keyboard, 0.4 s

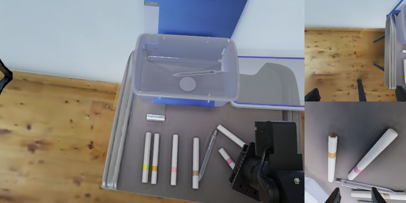R 201 637 91, -1 96 30, -42 26 -87, 41. L -274 388 195, 6 89 46, 100 -2 -9, 93. Camera 704, 0 93 36, 100 0 0

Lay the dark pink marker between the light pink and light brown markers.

R> f38 w3 k13
